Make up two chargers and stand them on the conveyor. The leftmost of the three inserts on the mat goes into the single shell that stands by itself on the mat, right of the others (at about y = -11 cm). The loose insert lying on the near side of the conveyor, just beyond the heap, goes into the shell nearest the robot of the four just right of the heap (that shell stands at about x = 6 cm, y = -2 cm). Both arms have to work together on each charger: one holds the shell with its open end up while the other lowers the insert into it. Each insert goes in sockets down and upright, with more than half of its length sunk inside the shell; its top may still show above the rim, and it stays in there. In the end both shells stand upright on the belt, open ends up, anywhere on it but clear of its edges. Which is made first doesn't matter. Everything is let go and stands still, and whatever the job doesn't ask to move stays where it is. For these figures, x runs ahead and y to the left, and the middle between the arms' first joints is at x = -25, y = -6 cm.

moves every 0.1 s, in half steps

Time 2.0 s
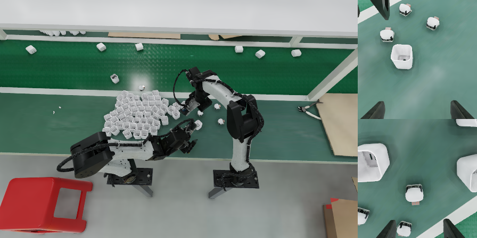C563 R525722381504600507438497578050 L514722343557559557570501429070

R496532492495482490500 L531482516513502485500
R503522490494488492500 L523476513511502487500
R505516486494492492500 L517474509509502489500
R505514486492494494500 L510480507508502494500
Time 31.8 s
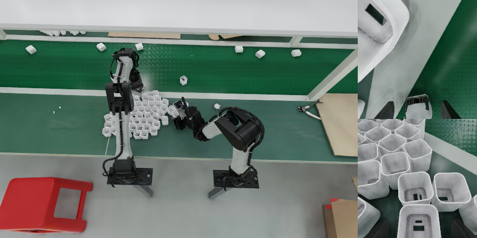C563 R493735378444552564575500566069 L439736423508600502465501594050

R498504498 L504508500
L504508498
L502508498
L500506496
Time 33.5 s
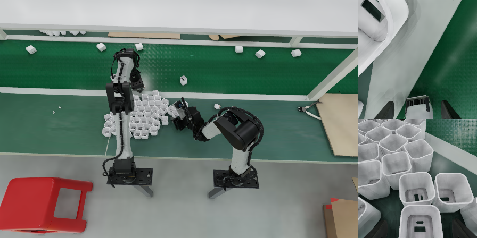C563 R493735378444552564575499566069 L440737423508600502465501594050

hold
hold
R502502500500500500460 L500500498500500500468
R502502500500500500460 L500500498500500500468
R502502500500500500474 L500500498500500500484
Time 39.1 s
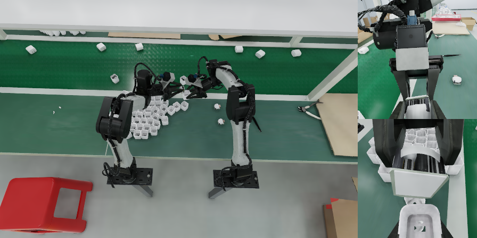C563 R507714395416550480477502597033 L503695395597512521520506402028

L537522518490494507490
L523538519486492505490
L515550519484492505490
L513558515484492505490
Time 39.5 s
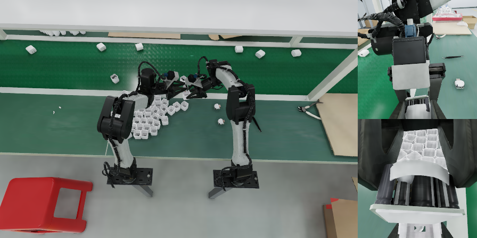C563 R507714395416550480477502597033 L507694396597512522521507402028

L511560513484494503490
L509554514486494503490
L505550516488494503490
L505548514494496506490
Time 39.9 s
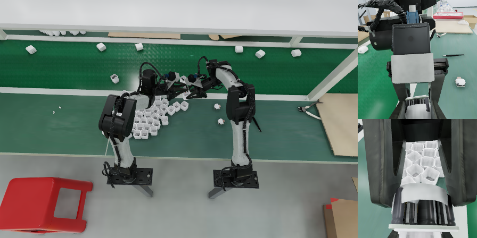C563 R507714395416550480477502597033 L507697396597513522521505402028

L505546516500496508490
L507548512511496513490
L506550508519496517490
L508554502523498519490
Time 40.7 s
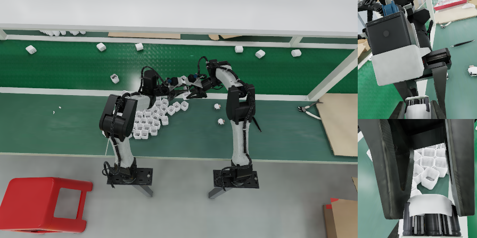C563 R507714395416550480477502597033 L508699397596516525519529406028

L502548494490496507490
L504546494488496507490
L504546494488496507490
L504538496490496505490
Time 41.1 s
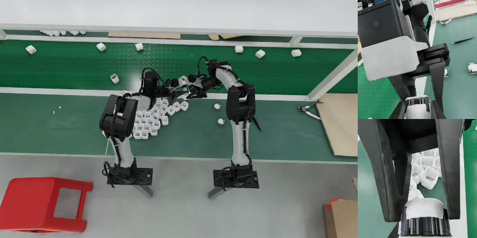C563 R507714395416550480477501597033 L508701397595518525520528406028

L502532498490498503490
L500524502492498502490
L498516502
L498506502
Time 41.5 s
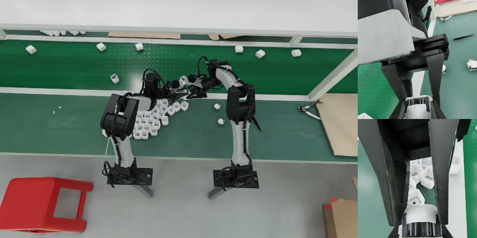C563 R507714395416551480477501597033 L508704396595520526520525405028

hold
hold
L500500500500500500515
L500500500500500500515
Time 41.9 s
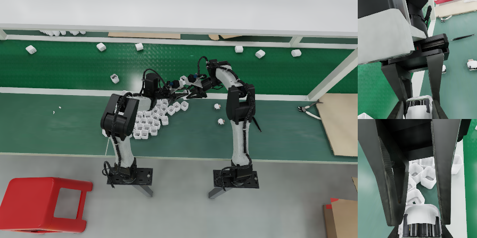C563 R507714395416551480477501597033 L508705396595520526520525405036

L500500500500500500511
hold
hold
hold
L486498493498502500500
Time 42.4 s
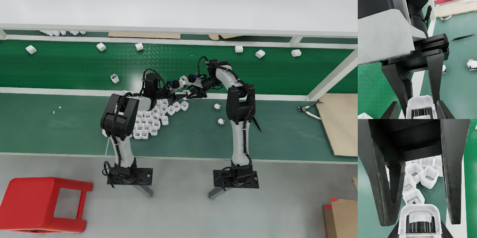C563 R507714395416551480477501597033 L508705396595520526520525405041

L471496486494504500500
R505500526500514500490 L448502465480502505500
R513502553502528498490 L427502448468502506500
R538498606504560498490 L410462435464498506500
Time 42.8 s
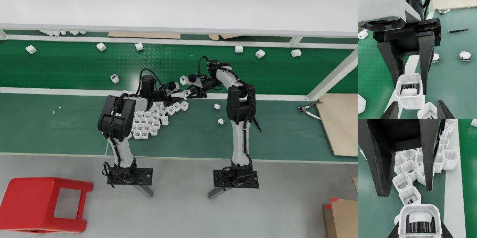C563 R508717398415551485484504599033 L501709393593528525522513403041

R559484651508586498490 L406424429466496506500
R578464668512602497490 L412404435472494504500
R584438676520606499490 L423402442478494503500
R573438662522592501490 L446418461486498501500
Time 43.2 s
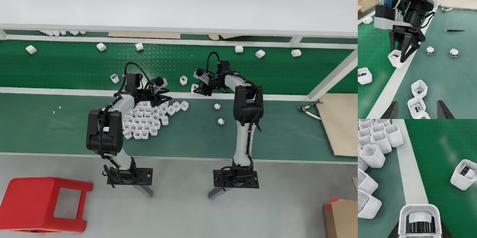C563 R520724415420557519529510595033 L486699387589536528530501404041

R565448651524578503490 L460432470492500498500
R551476629522556503490 L481448475496504496500
R544506612520542503490 L491456478502504494500
R533536582516526501490 L497452484506506494500
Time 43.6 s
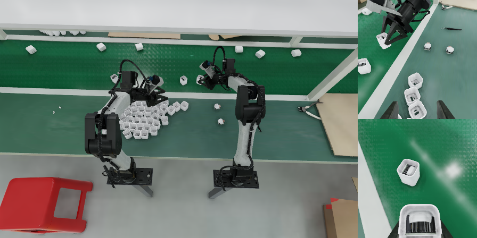C563 R527726430428556541553506585033 L483698385588539527531495405041

R522548565512518501490 L497450488510506493500
R511524549516512499490 L497448490512506493500
R504502544520508501490 L498446494514504491500
R504494538520508499490 L500452496514504493500
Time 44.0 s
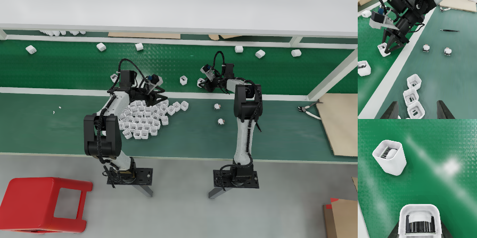C563 R529735433429556543556507582033 L483694384589538526530496405041

R504508530514506499490 L500468496510502495500
R503506524512506499490 L502486500
R503504522510506499490
R503504520508506500490
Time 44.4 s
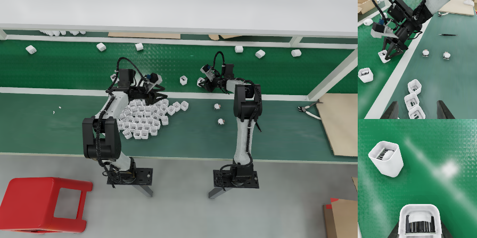C563 R529735434429555544556506583033 L483691384590535526529499404041

R503504520508506498490 L498504502
R503504518508506498490 L498504502
R503504518508506498490 L498504502
R503504516506506498490
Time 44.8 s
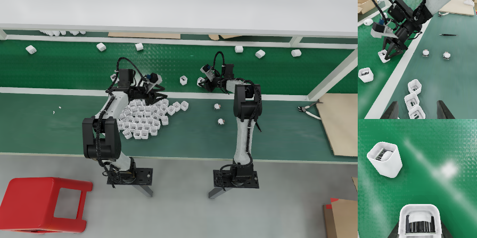C563 R529735435429554545556505582033 L483691384590535527529499404041

R503504516506506498490
R503502512504506498490
R502502508
R502502504
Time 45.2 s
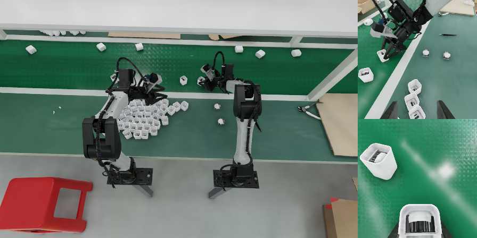C563 R530735436430553548558503581033 L483691384590535527529499404041

hold
hold
L500504500
L500504500
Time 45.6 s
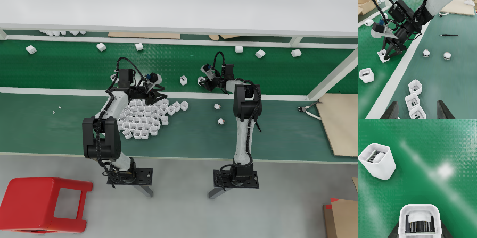C563 R530735437431553548559503581033 L483691384590535527529499404041

L500504500
L500504500
L500504500
L500504498
L500504498
L500504500
L500504500
L500504500
L500504500
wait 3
R500502500500498500537
R500502498500498500537
R498500498500498502524
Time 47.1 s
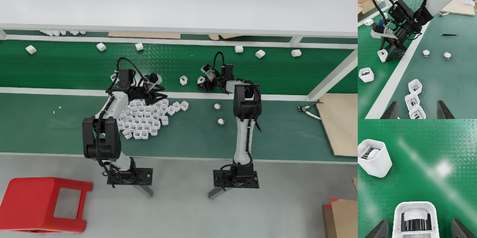C563 R531737437432555549560502580068 L483691384590535527529499404041

R494494496
R494492498
R494490498
R494492498
R501480490
R511468483500496502500
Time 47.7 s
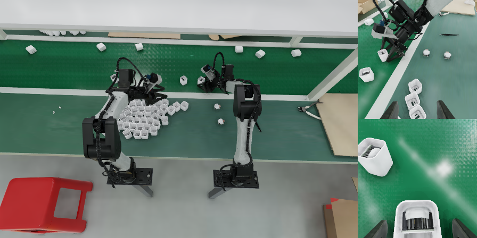C563 R530738436432555548560503580069 L483691384590535527529499404041

R519452473498494502500
R528428470
R538410464500496502500
R538392464
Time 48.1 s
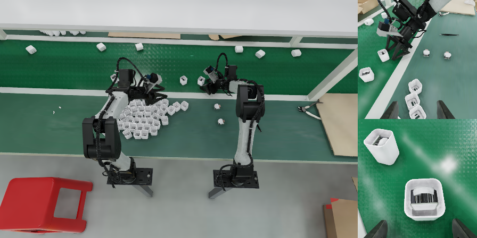C563 R535735431432557545559508580069 L483691384590535527529499404041

R540370470508496502500
R542362472512496501500
R535376478512498501500
R529392484512498501500
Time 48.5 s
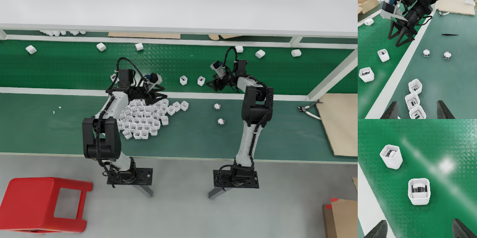C563 R542722428432556547560506580069 L483691384590535527529499404041

R513420489510496501500
R504436494510496501500
R500440498512496501500
R500438502514496501500
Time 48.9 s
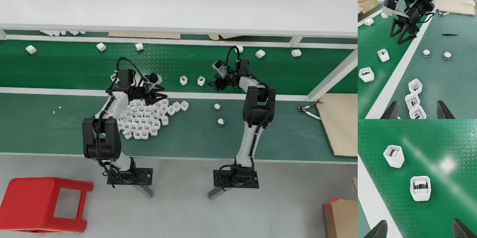C563 R543721427432557546560507580069 L483691384590535527529499404041

R500438502514496501500
R500438502514496501500
R502442504514498501500
R502454506510500501500
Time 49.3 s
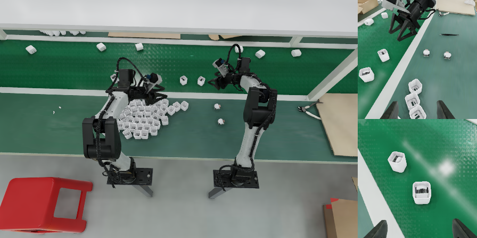C563 R543715427431554547559504581069 L483691384590535527529499404041

R502474506506500500500
R500494506
R500506502
R500510500
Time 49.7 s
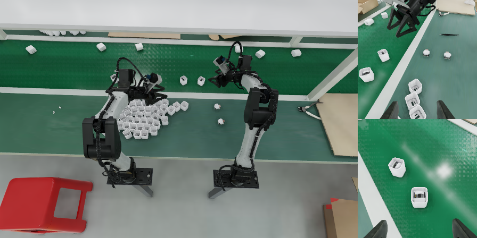C563 R543712427431553548558502581069 L483691384590535527529499404041

R500508500
R500508500
R500508500
R500508502
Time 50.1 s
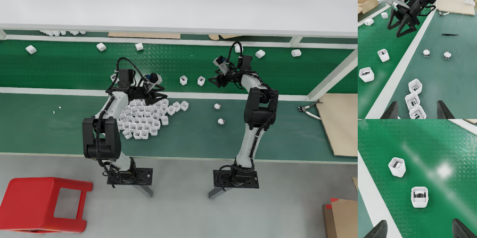C563 R543712427431553548558503581069 L483691384590535527529499404041

R500508500
R500508502
R500508500
R500506502
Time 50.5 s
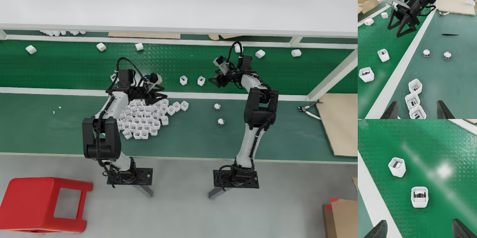C563 R543712427431553548558503581069 L483691384590535527529499404041

R500506502
R500506502
R500506500
R500506500
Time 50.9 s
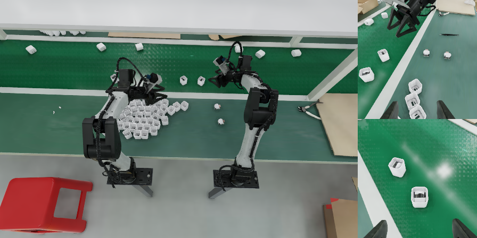C563 R543712427431553548558503581069 L483691384590535527529499404041

R500506500
R500506500
R502506500
R502506500
R502506500
R500506500
R500506500
R500506500
R500506500
R500504500
R500504500
done
